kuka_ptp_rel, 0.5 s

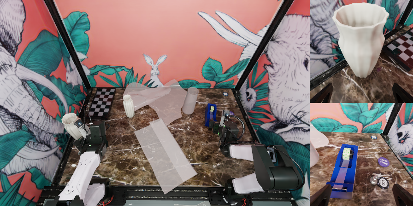R joints 3 84 21 43 14 -2, 376 -328 105, 91 -22 -35, -19 -97 13, 97. L joints 2 53 28 -16 -43 -30, 255 424 154, 53 69 -48, 79 -61 -2, 97. Camera -133 66 879, 64 0 -77, 0 -100 1

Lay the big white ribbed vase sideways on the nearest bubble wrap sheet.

L: PTP_REL {A1 9.33, A2 9.28, A3 -2.62, A4 22.42, A5 5.10, A6 10.80}
L: GRIP(97.1)
